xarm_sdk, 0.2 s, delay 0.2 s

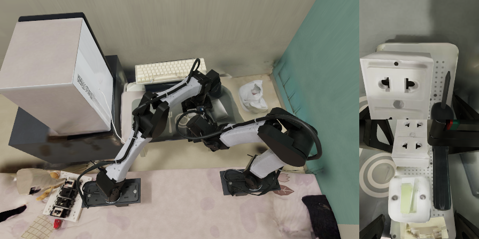R 248 -98 20, 66 8 -75, 12 -99 0, 88. L 358 -90 16, 17 4 -98, 11 -99 -3, 89. Camera -199 11 869, 51 -2 -86, -8 -100 -2
right.set_servo_cartesian([247.8, -98.0, 20.4, -179.6, -41.4, 6.4])
right.set_gripper_position(819)
left.set_servo_cartesian([358.4, -89.8, 16.0, -178.5, -10.0, 6.3])
left.set_gripper_position(824)

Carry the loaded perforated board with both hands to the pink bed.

right.set_servo_cartesian([243.4, -102.7, 14.5, -180.7, -40.6, 7.5])
right.set_gripper_position(640)
left.set_servo_cartesian([357.3, -88.9, 18.0, -178.8, -10.0, 6.3])
left.set_gripper_position(649)
